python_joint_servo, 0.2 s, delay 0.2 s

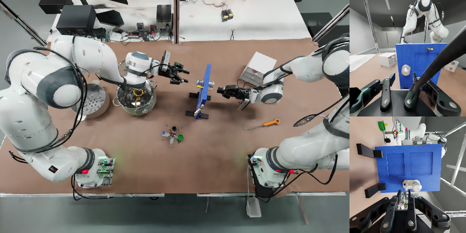R joints -7 28 6 -144 100 93 98, 422 -264 144, 20 98 0, 1 0 100, 22. L joints -35 30 -2 -107 -100 120 138, 462 -50 227, -16 -95 -25, -98 17 -1, 56. Camera -51 22 935, 35 1 -94, 0 -100 -1
right.servo_j([-0.128, 0.493, 0.099, -2.511, 1.749, 1.630, 1.704])
right.gripper.move(0.022)
left.servo_j([-0.609, 0.532, -0.035, -1.871, -1.739, 2.089, 2.406])
left.gripper.move(0.056)

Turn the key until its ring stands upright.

left.servo_j([-0.626, 0.572, -0.025, -1.841, -1.725, 2.099, 2.394])
